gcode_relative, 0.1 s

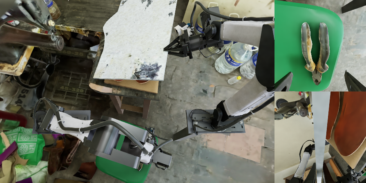R 268 -110 120, -5 93 -37, -14 -37 -92, 10. L -106 -26 -199, 3 -2 -100, -28 -96 1, 91. Camera -117 2 716, 34 1 -94, 0 -100 -1

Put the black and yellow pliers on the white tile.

T1 G91 G1 X-2.0 Y-3.8 Z-14.8 A2.0 B-0.9 C0.0 S0.0
T2 G91 G1 X0.0 Y0.0 Z0.0 A0.1 B-0.2 C-0.1 S91.8
